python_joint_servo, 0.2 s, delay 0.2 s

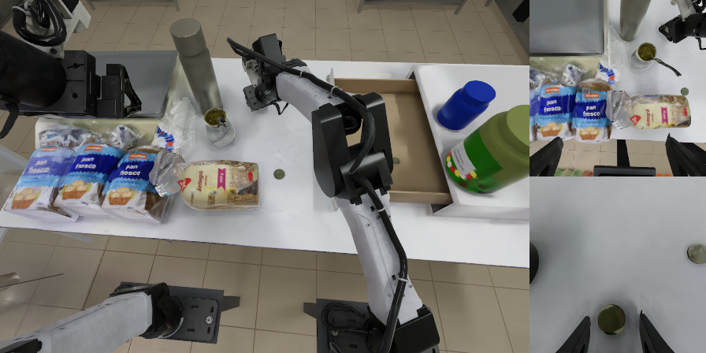R joints 25 151 128 -30 -7 -6, 576 84 21, 49 38 -79, 57 -82 -5, 42. L joints 13 78 99 -84 6 11, 277 257 313, 47 0 -88, 2 -100 1, 92. Camera 52 -1 566, 44 6 -90, 8 -100 -3
right.servo_j([0.433, 2.634, 2.233, -0.528, -0.130, -0.106])
right.gripper.move(0.042)
left.servo_j([0.227, 1.359, 1.733, -1.473, 0.112, 0.187])
left.gripper.move(0.092)

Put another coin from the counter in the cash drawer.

right.servo_j([0.439, 2.616, 2.182, -0.492, -0.117, -0.108])
